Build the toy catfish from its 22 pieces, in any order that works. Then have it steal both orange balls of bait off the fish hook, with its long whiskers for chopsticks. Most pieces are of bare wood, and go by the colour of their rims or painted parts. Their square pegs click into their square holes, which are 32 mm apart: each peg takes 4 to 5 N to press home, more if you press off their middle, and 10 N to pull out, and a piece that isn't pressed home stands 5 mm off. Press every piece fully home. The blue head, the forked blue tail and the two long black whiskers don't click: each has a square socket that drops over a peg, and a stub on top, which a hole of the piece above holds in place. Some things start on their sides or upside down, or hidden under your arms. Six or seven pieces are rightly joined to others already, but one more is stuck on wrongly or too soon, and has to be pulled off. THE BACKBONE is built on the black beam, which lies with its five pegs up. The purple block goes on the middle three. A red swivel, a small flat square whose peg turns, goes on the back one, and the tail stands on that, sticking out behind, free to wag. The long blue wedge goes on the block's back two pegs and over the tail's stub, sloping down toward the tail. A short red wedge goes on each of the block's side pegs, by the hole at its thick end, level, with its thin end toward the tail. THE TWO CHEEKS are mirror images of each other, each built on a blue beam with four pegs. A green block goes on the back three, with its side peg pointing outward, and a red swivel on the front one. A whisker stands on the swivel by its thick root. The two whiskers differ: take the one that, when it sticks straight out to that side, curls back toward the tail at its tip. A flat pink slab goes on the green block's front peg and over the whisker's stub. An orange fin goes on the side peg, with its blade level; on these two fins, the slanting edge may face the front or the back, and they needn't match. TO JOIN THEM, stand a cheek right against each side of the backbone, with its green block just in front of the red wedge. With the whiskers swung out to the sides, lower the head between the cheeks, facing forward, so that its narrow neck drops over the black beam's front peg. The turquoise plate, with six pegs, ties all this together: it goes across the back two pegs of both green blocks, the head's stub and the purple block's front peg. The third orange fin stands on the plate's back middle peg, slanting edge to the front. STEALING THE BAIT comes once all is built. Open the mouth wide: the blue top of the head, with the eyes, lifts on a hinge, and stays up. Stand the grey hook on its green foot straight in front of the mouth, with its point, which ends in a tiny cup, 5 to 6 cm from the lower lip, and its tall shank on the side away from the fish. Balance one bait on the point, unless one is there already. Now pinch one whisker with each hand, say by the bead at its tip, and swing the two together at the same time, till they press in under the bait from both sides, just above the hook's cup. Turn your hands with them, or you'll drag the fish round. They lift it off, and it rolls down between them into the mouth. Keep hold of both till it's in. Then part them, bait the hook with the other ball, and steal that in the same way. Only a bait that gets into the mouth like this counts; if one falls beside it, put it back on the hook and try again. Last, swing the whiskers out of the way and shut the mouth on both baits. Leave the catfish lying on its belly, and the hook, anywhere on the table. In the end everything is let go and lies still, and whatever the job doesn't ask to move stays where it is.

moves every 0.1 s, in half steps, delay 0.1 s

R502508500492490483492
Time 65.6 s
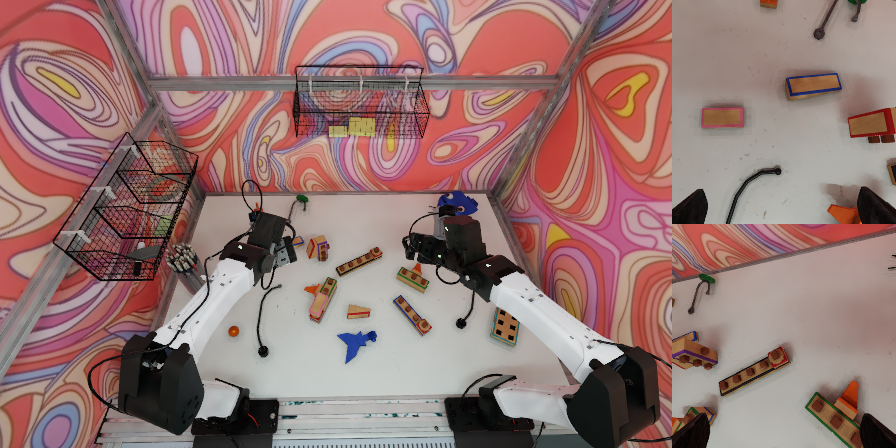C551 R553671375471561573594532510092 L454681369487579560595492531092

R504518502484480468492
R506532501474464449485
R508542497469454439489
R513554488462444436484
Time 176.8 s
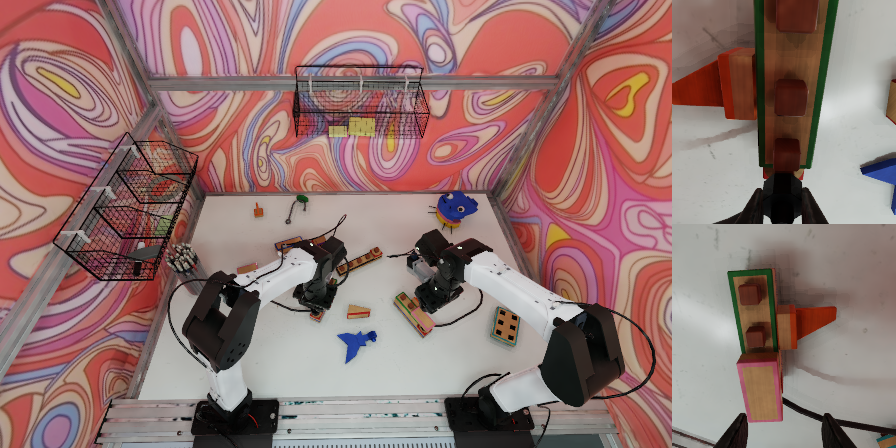C551 R561698342497600504586501552046 L485709342499600499594501465024

L493548489491500505490
L490554485489500507490
L488560483487500508490
L488558483487500510490
L486558484489500509490
L490552487491500507490
L493546491493500505490
L495538495495500505490
L496534496494500503490
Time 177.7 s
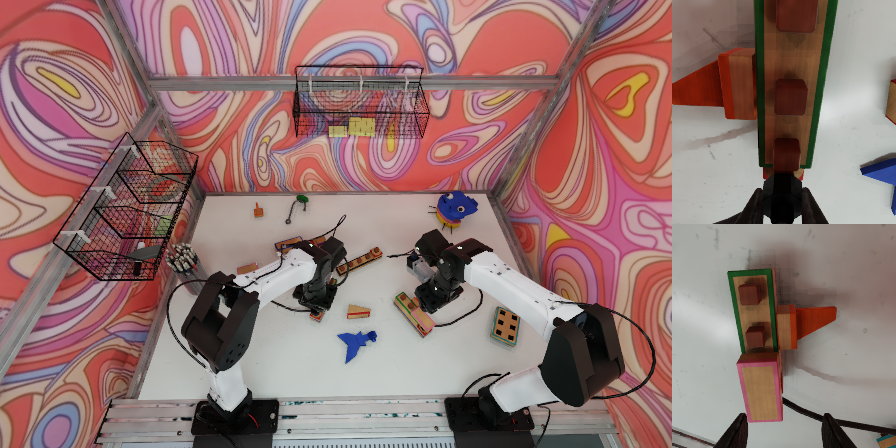C551 R561698342497600504586501552046 L485709342499600499594501465024

L498530500496500502490
L500524502498500502490
L502524502
L500524502
L500524502
L500524502
L500524502
L500524502
L500524502
L500524502
L500524502
L500524502
L500524502
L500524502
L500524502
L505506505500500500490
L507486509502500498490
L509472511
L510458513504502496490
L509452511
L505452505
L502468502500502500490
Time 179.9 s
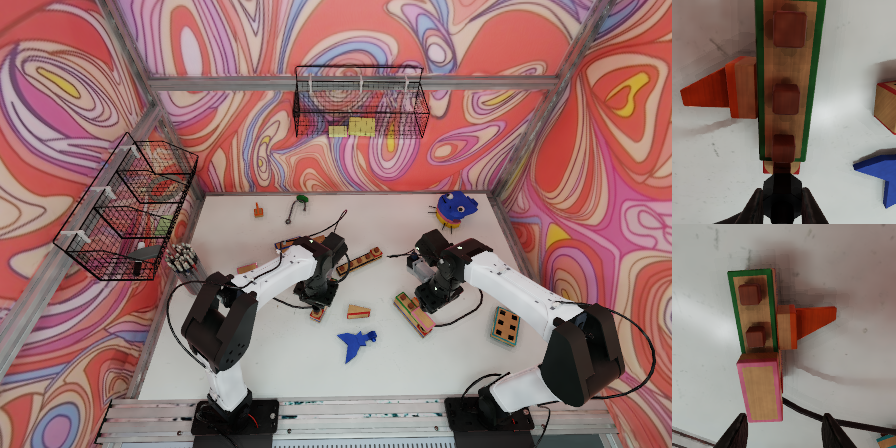C551 R561698342497600504586501552046 L486705343500600500594500465024

L500480500
L500492500498500500490
L500498500
L500500500498500500490
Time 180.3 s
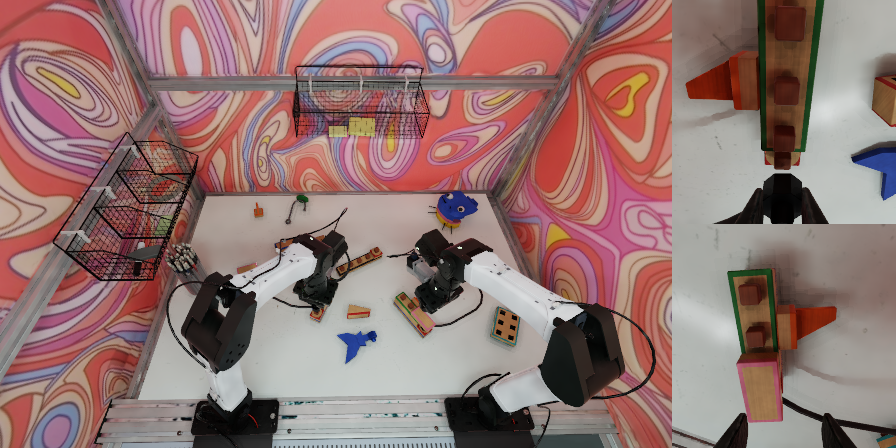C551 R561698342497600504586501552046 L485705343499600499593500465024

hold
hold
hold
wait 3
L502496502
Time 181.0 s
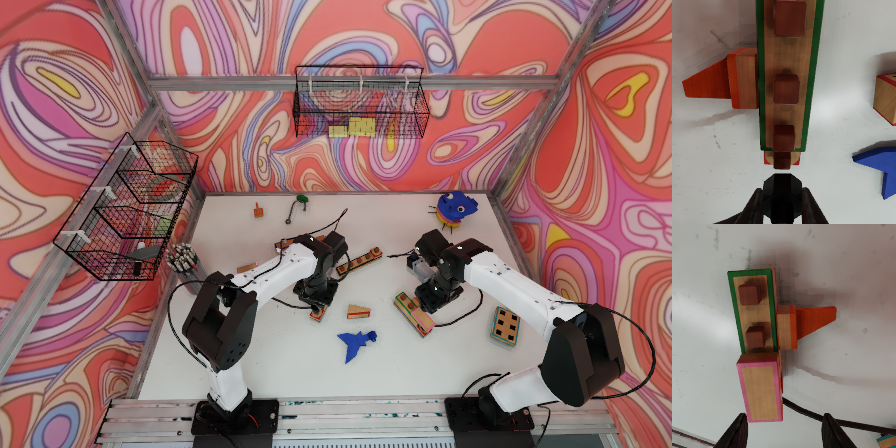C551 R561698342497600504586501552046 L485705342499600498593500464024

L502502502
L502508502500502500490
L502510502
L502516502500504500490
L500518502
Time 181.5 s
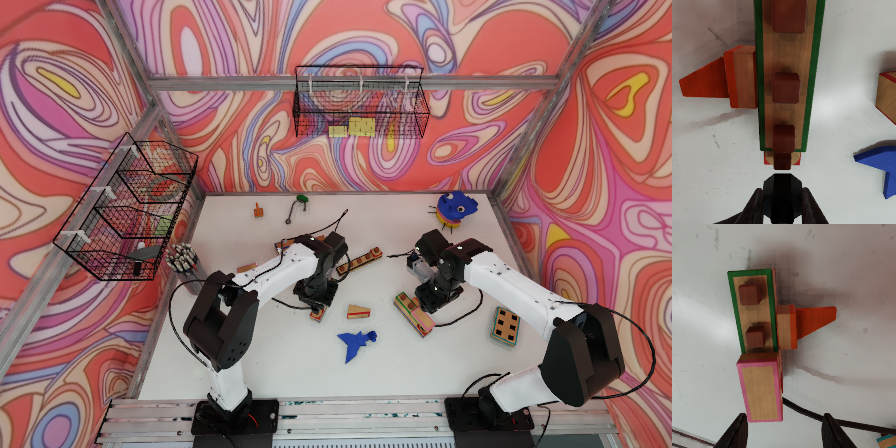C551 R561698342497600504586501552046 L485706342498600497593501464024

L500520502
L500518500
L500514500
L500510500
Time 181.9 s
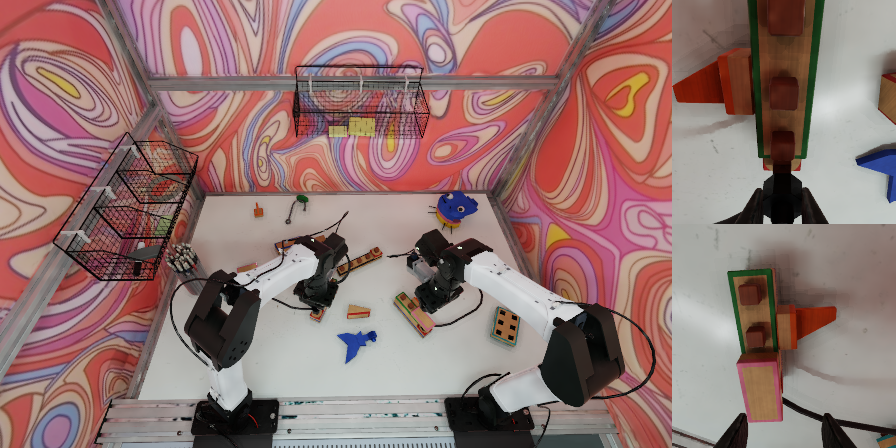C551 R561698342497600504586501552046 L485707343498600497593500463024

L500510500
L498510498
L498510498
L498510498
L500508498
L498508498
L500506500
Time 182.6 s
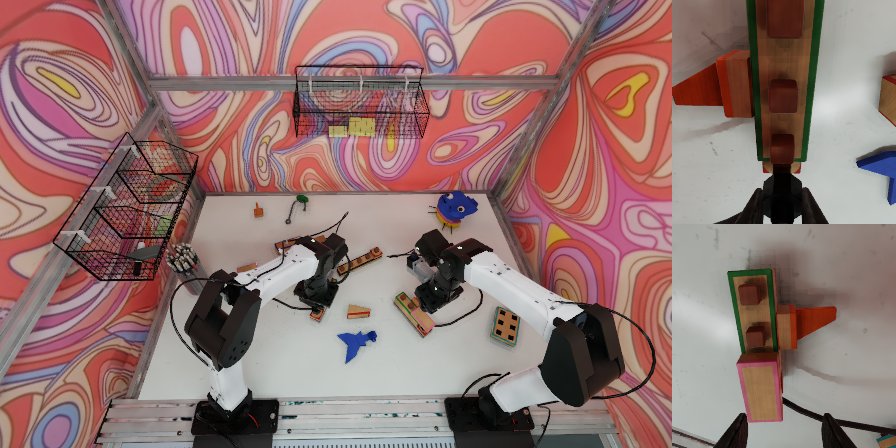C551 R561698342497600504586501552046 L485707342498600497593500463024

L500506500
L500506500
L500506500
L498506500
L498506500
L498504498
hold
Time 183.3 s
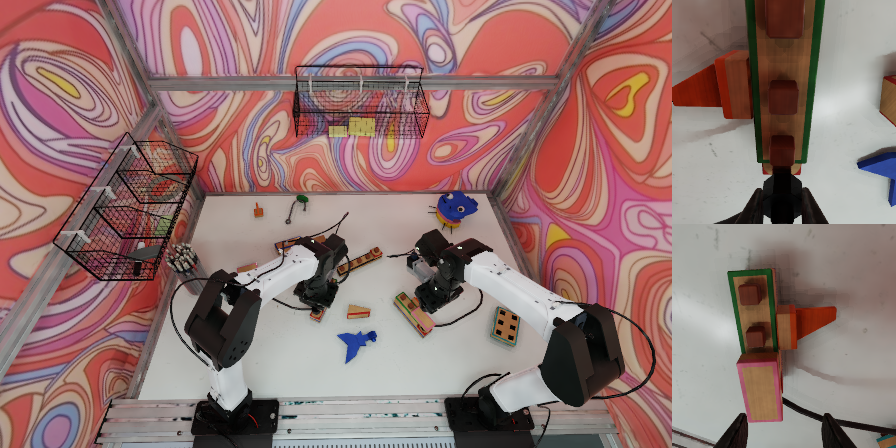C551 R561698342497600504586501552046 L485708342498600497593500463024

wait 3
L500508498498502502490
L500510496494502503490
L498510496494500503490
L498512496494500503490
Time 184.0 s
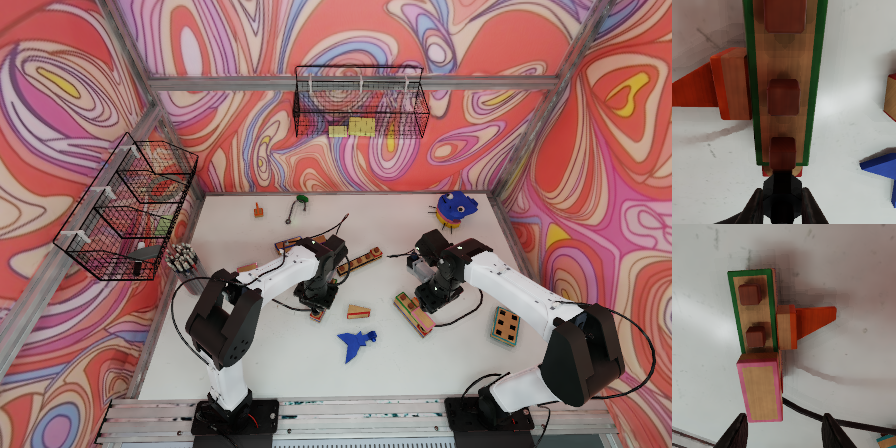C551 R561698342497600504586501552046 L485709342498600496593501462024

L498514496495500505490
L497516494495500505490
L497518494493500505490
L498518496493500505490
L498516496493500505490
L497516494495500505490
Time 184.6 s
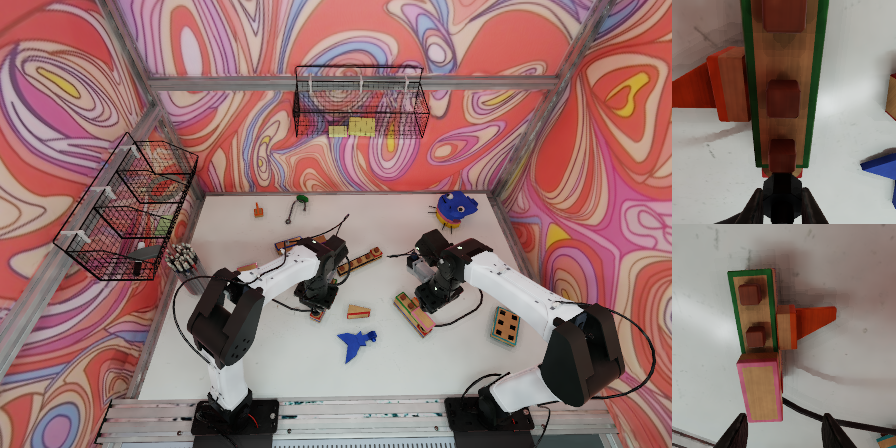C551 R561698342497600504586501552046 L485709342497600495593501462024

L497516494495500505490
L496518496495500505490
L496518496495500505490
L498516496495500505490
L497518494495500505490
L495518495495500505490
L498516496494500503490
L495518495495500505490
L497518494495500505490
L497518494495500505490
L500496500500500500490
L503474506504500498490
L505466507505500495490
L505456507507500495490
L505450509509500493490
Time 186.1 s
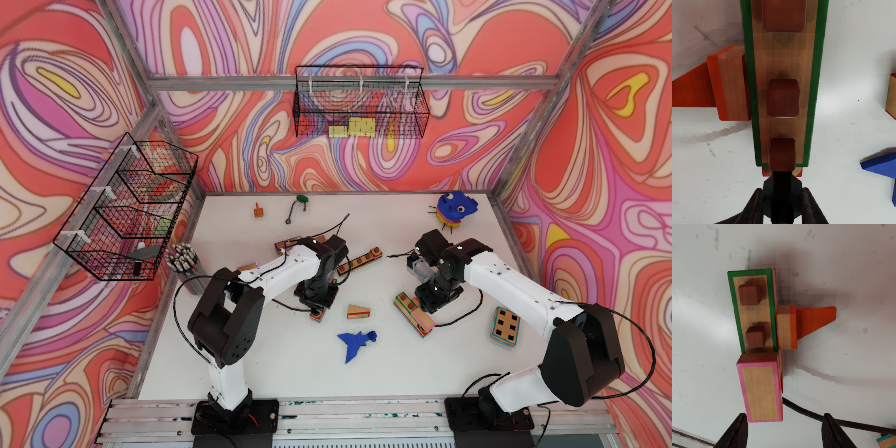C551 R561698342497600504586501552046 L485709342497600495593501462024

L505444509509500493490
L503454508507500493490
L502470504504500496490
L500484498502500498490
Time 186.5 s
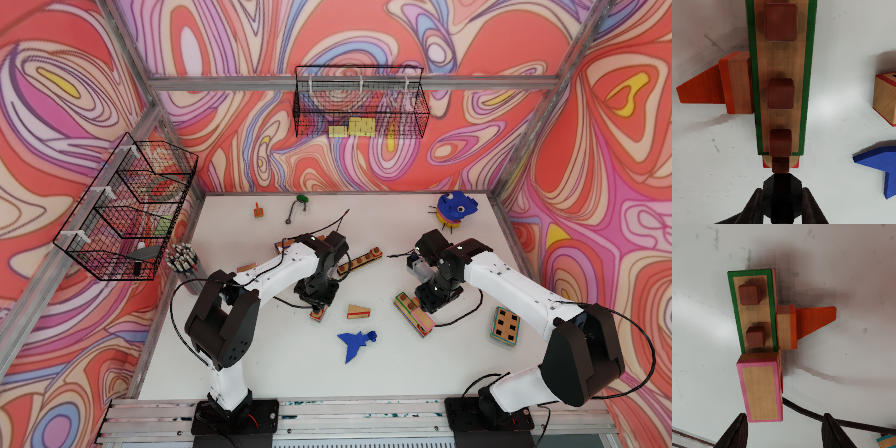C551 R561698342497600504586501552046 L486705343499600497592500462024

L500492496500500500490
L500492498
L498492498
L498492498
L498492498
L498492498
L498492498
L498492498
L498492498
L500492498
L500492498
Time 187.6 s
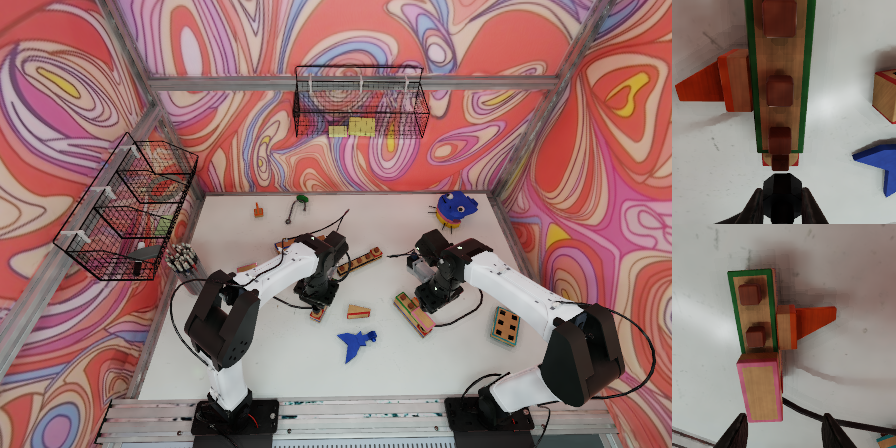C551 R561698342497600504586501552046 L486705342498600496592500462024

L500492500
L500492502
L500492502
L502492502
L502498502
L500504502
L500508504
L500514504
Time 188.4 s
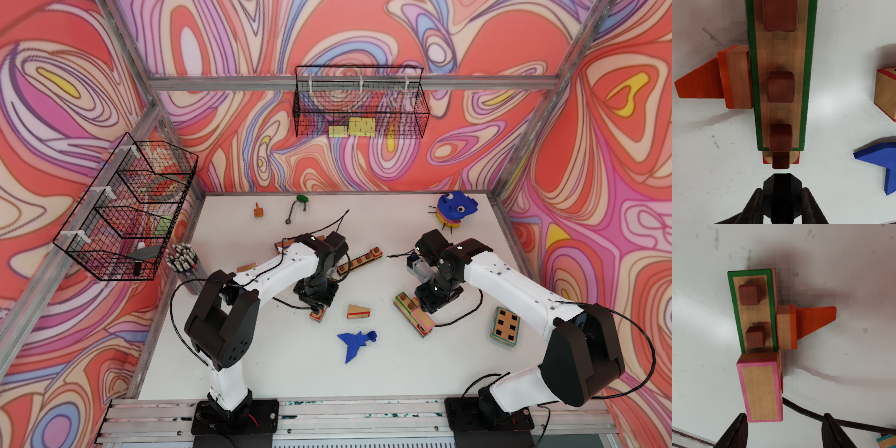C551 R561698342497600504586501552046 L485706342498600495592500462024

L502516504
L503516506
L503512506
L503506508
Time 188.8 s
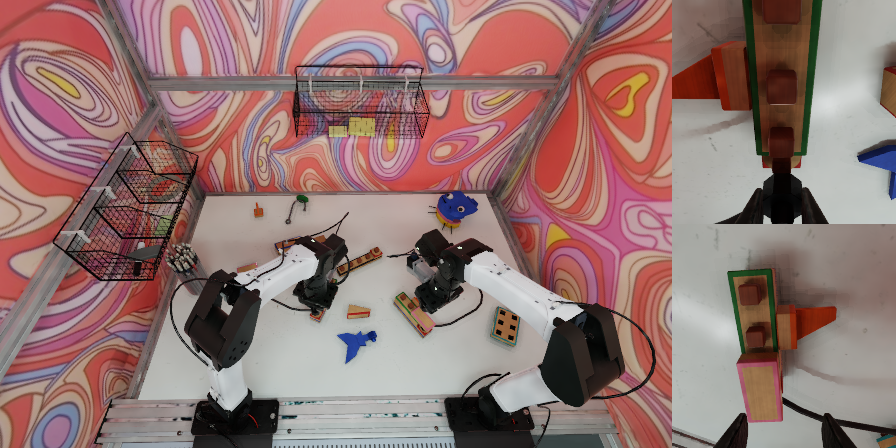C551 R561698342497600504586501552046 L485707342498600496592500462024

L503506506
L503506506
L500506504
L500504504
L500504504
L500504504
L500504504
L501504506
L500504504
L502504504
L500504504
L501504506
L501504506
L501504506
L501504506
L501504506
L500504504
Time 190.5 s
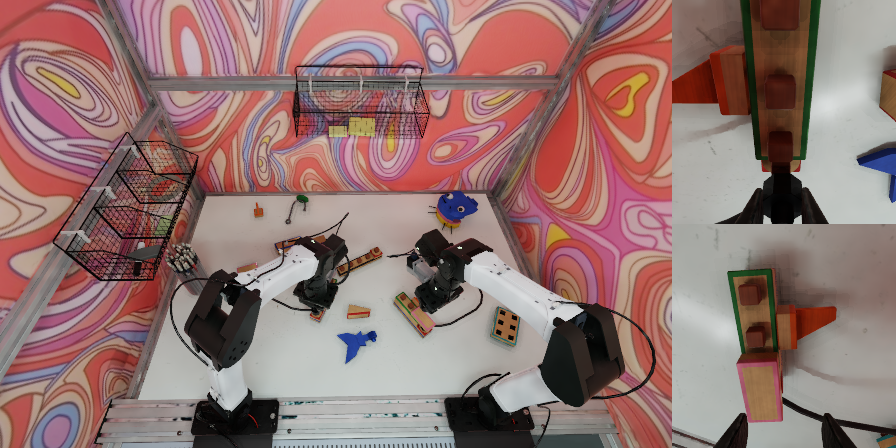C551 R561698342497600504586501552046 L485708342499600496592500461024

L498504502
L498504502
hold
hold
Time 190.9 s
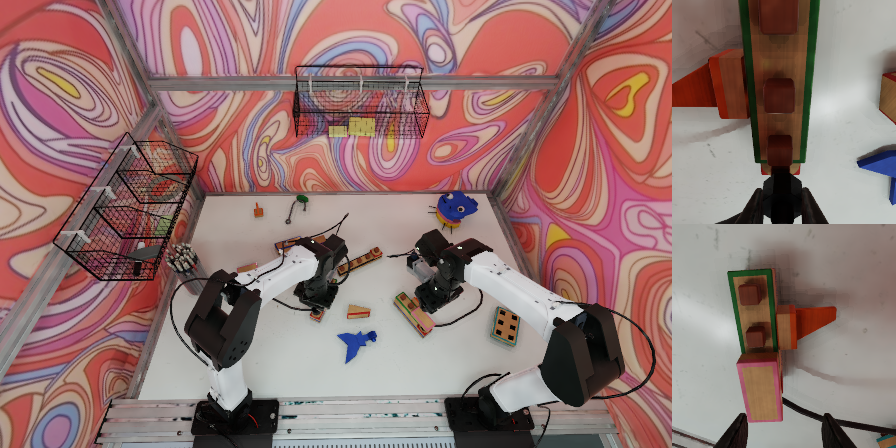C551 R561698342497600504586501552046 L485708342499600497592500462024

hold
hold
L496502504
L496502504
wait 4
L500508498498502502490
L498512496496502502490
L497514494495500505490
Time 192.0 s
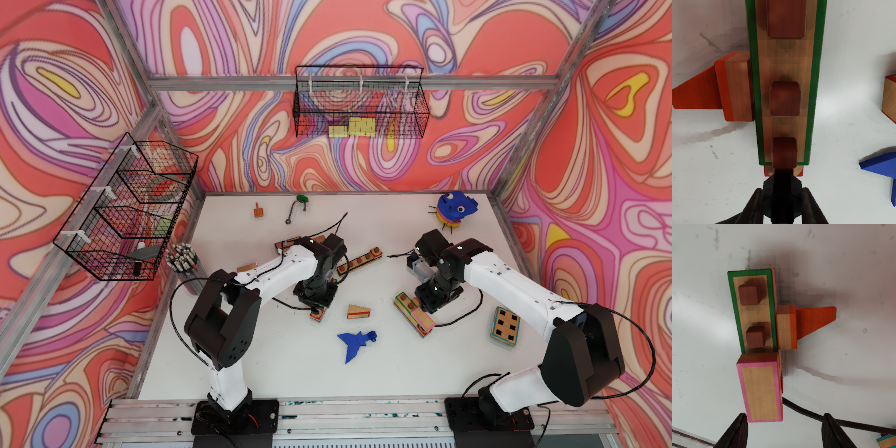C551 R561698342497600504586501552046 L485709343499600497592500461024

L497516494495500505490
L497518494495500505490
L497518494493500505490
L497518492493500505490
L497518492493500505490
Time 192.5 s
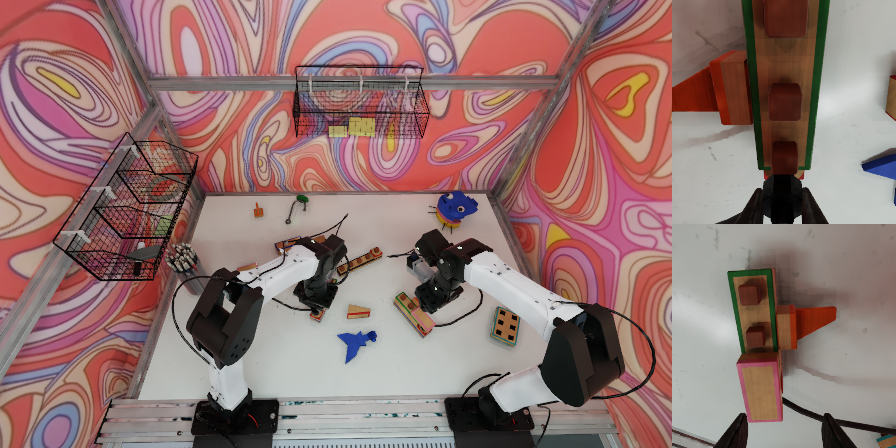C551 R561698342497600504586501552046 L485709343498600495592500461024

L497518492495500505490
L497518494495500505490
L497518492495500505490
L497518492494500503490
L497518492494500503490
L497518492494500503490
L495518495495500505490
L495518495495500505490
L495518495495500505490
L497518492495500505490
L497518492495500505490
L497518492495500505490
L497520492493500505490
L495522493493500505490
L495524493491500505490
L495528491491500507490
L495530491491500507490
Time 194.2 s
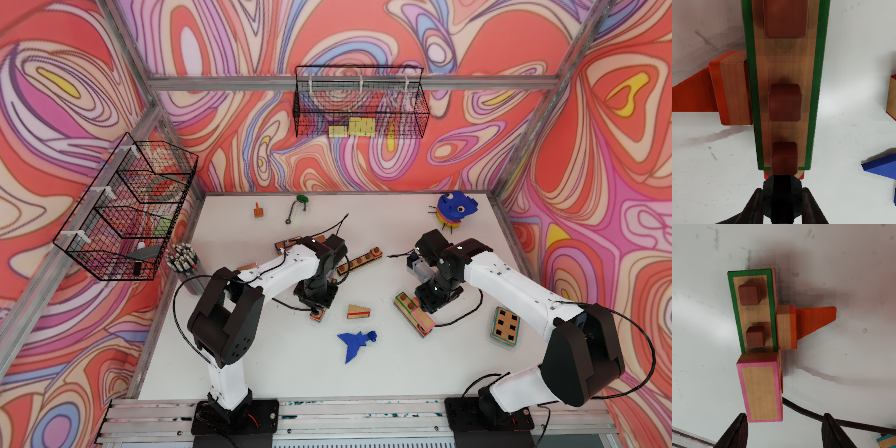C551 R561698342497600504586501552046 L485709343498600495592500461024

L493532491491500507490
L495532491491500507490
L495532491491500507490
L495532491491500505490
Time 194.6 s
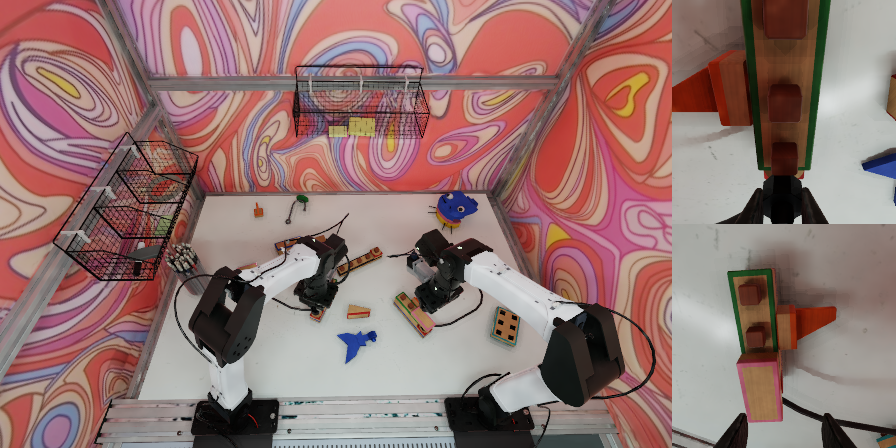C551 R561698342497600504586501552046 L485709343497600494592500461024

L495532491493500505490
L495532491493500505490
L493532491493500507490
L493532491493500507490
L495532491493500505490
L495532491493500505490
L495532491493500505490
L495532491493500505490
L495532491493500505490
L493532491493500505490
L495530491491500507490
L495530493491500507490
L495534491489500507490
L493538489489500507490
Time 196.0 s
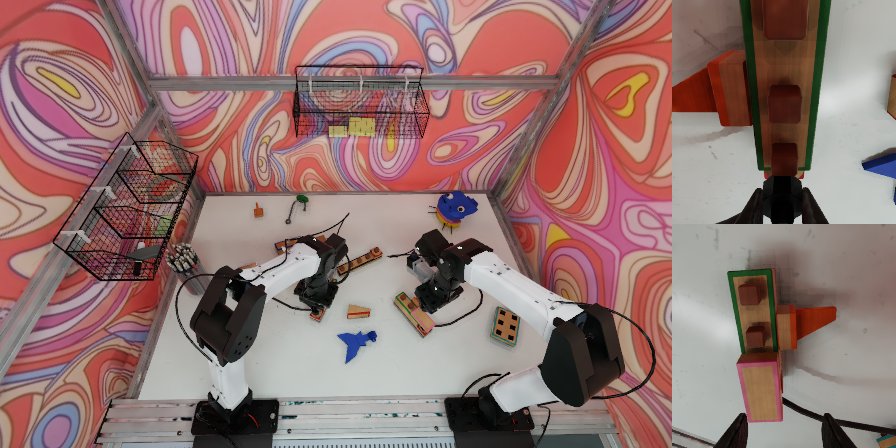C551 R561698342497600504586501552046 L485709343497600493592501461024

L493540489489500507490
L493540489489500507490
L493540489489500507490
L493540489491500507490
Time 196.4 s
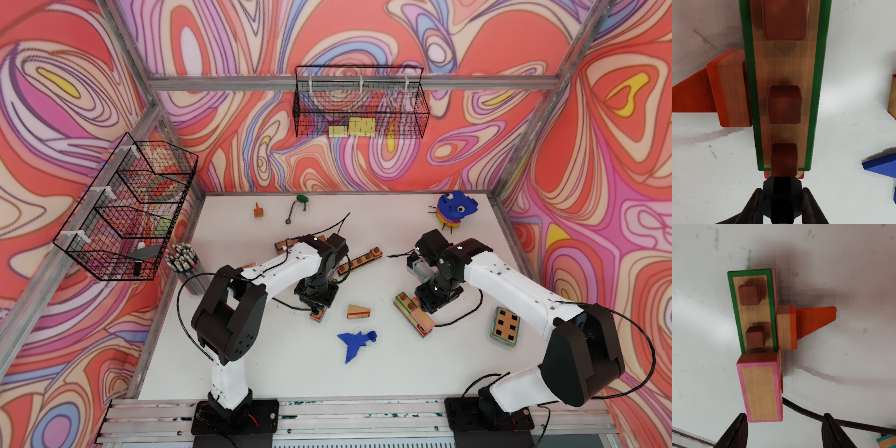C551 R561698342497600504586501552046 L485709343496600493592501461024

L493540489491500507490
L493540489491500507490
L493540489491500507490
L493540489491500507490
L493540489491500507490
L493540489491500507490
L493540489491500507490
L493540489491500507490
L493540489491500507490
L493540489491500507490
L493540489491500507490
L500500500500500500490
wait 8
L502492500502500500490
L504480502504500498490
L506470501507500495490
L508460501509500493490
L508460501509500493490
L508462501507500493490
L506466501507500495490
L506470501505500495490
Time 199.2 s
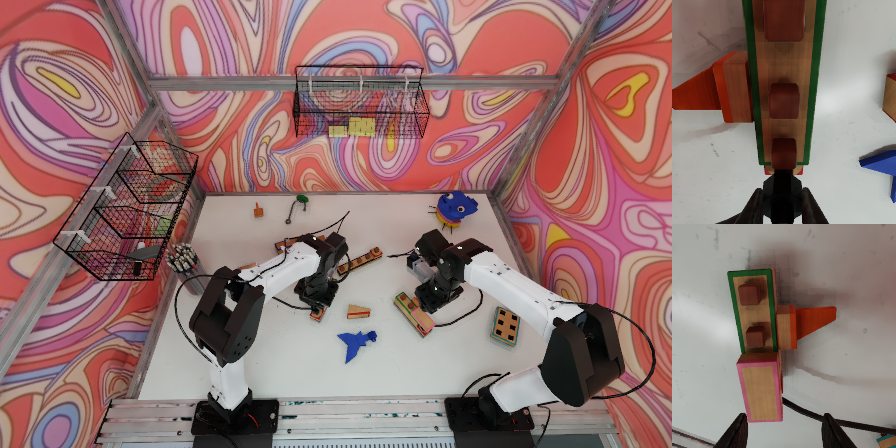C551 R561698342497600504586501552046 L485708343497600494592500461024

L506470501506500497490
L506470501506500497490
L506470501505500495490
L506470501505502495490
L506470501505502495490
L506470501505500495490
L506470501507500495490
L506470501507500495490
L506470501506500497490
L506476501505500495490
L508482499505500495490
L508486499505502495490
L508490499505502495490
L508496497505502495490
L508496497506502497490
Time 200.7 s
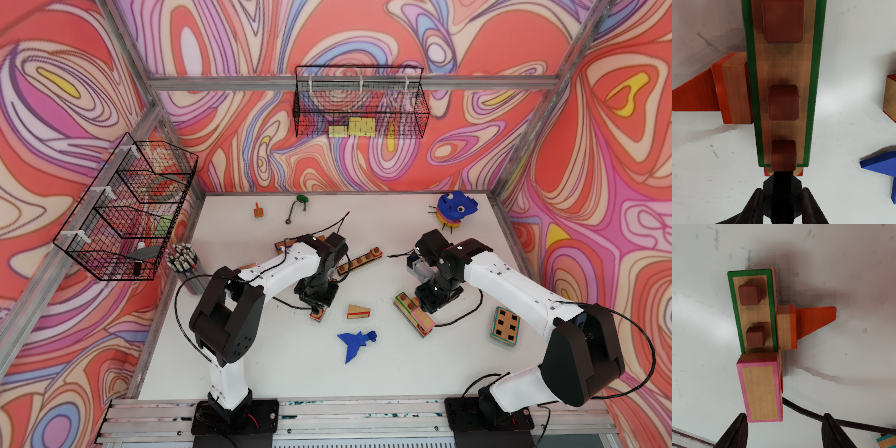C551 R561698342497600504586501552046 L485709343497600494592500461024

L508492497506502497490
L508488499505500495490
L508488501505500495490
L508488501505500495490
L508488499506500497490
L508488501506500497490
L508488501505500495490
L508488501505500495490
L508488501505500495490
L508488499506502497490
L508488501505502495490
L506488501505500495490
L508488501505500495490
L508492497506500497490
L509496495506500497490
L507496495506500497490
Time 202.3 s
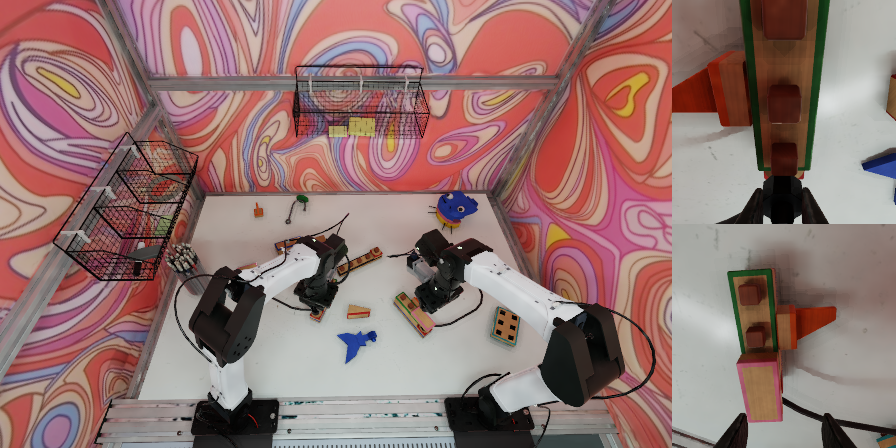C551 R561698342497600504586501552046 L485709343498600495592500461024

L507496495505500495490
L507496495
L507496495
L507496495
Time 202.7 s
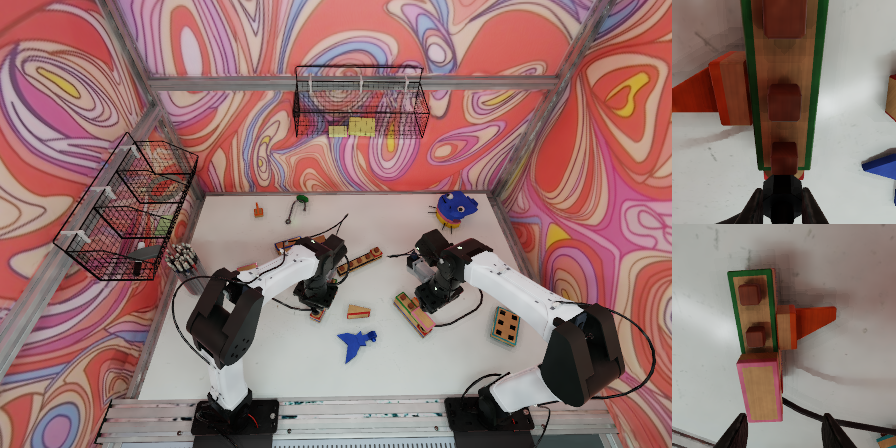C551 R561698342497600504586501552046 L485709343498600496592500461024

L508496497
L508496497
L508496497
L508496497
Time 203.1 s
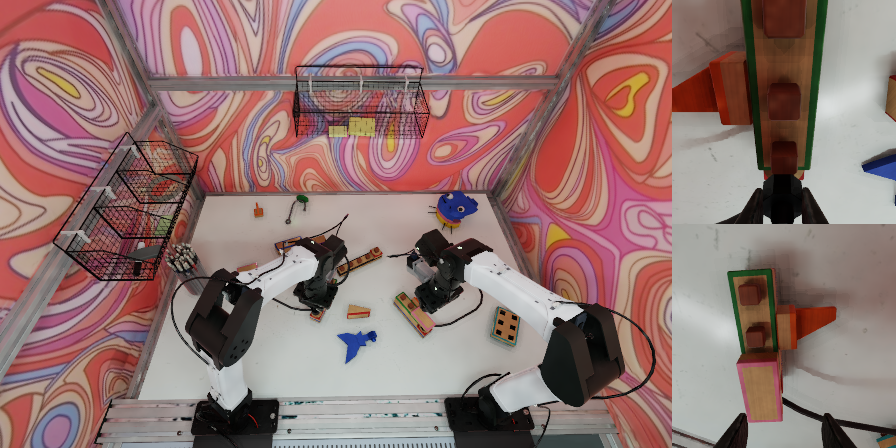C551 R561698342497600504586501552046 L485709343498600497592500461024

L508496497
L506496497
L504496498
L500494498
L500494498
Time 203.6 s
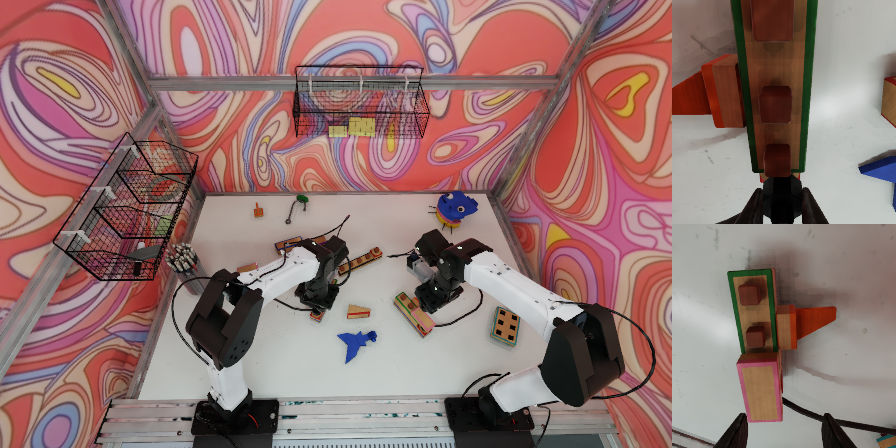C551 R561698342497600504586501552046 L486709342499600497592500461024

L500494498
L500494498
L500494498
L500494498
L500494498
L500494498
L500496498
L498496498
L496496500
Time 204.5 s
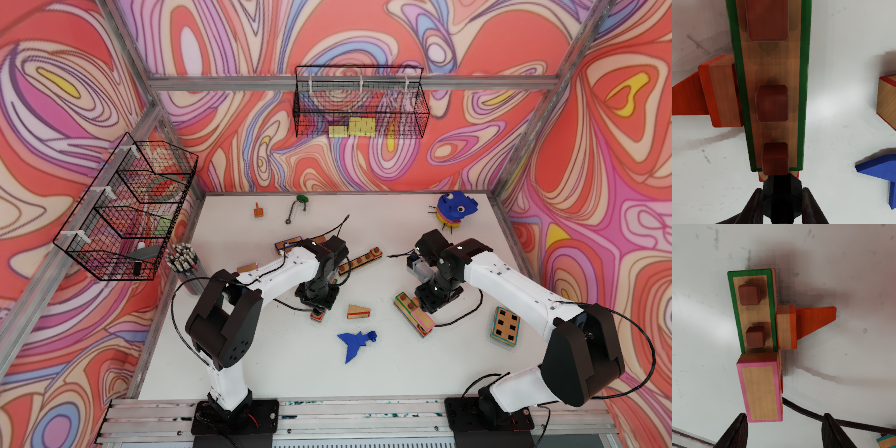C551 R561698342497600504586501552046 L487709342500600497592499461024

L494498501
L494498501
L494498501
L494498501
L494500499
L494500499
L494500499
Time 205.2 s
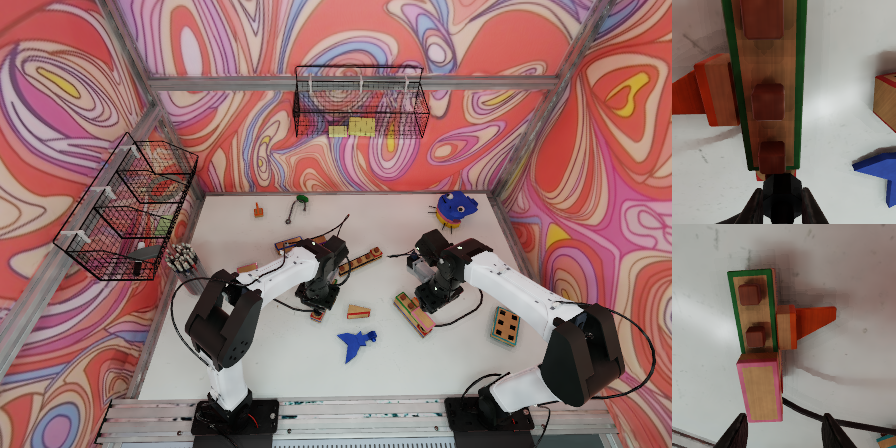C551 R561698342497600504586501552046 L487709342501600497592498461024

L496500500
L496500502
L496500502
L496500502
L496500502
hold
hold
hold
hold
L496500500
L494500503
L494500503
L496500502
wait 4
L496498502
L495498505
L496498504
L496498504
L497498506
L497498506
L497498506
L499498506
L499498506
L499498506
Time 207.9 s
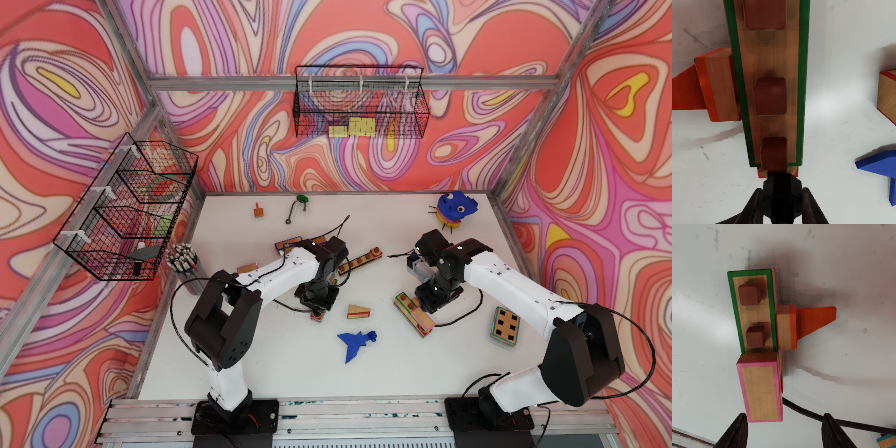C551 R561698342497600504586501552046 L486709341500600496592499460024

L498498504
L498498504
L500498504
L500498504
L500498504
L500504500498500502490
L498508498496502502490
L498510496
L500514496496500504490
L498518496495500505490
L498518496495500505490
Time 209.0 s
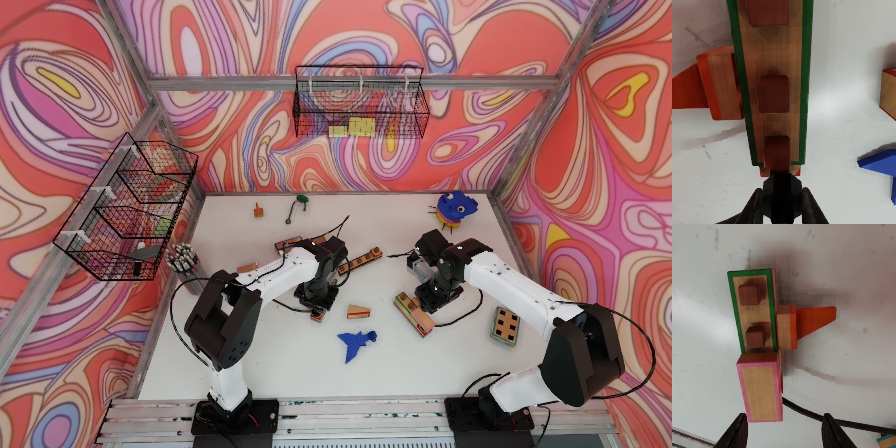C551 R561698342497600504586501552046 L486709341499600496592500460024

L500520496493500505490
L500520496495500505490
L500518496495500505490
L500518496495500505490
L500518496495500505490
L500518496495500505490
L500518496495500505490
L500518496495500505490
L500518496494500503490
L500518496
L500518496
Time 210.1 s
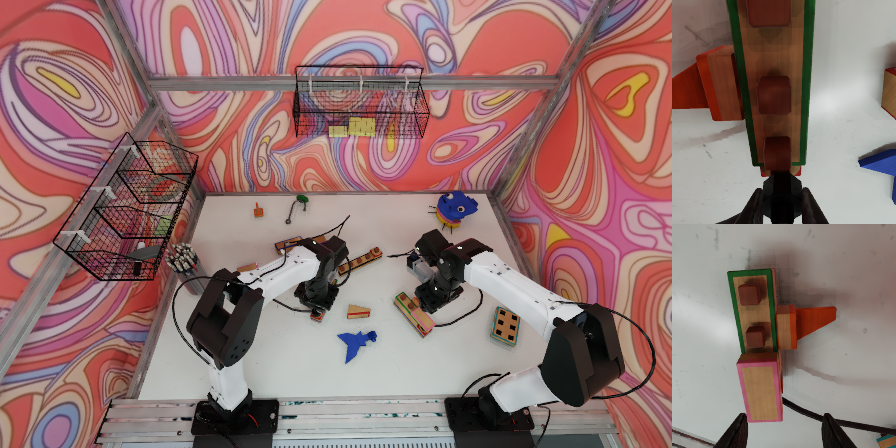C551 R561698342497600504586501552046 L486709341498600495592500460024

L500518496
L500518496
L500518496
L502498502500500500490
L507480507504500498490
L507468509506498497490
L509458511507498495490
L509452511507498495490
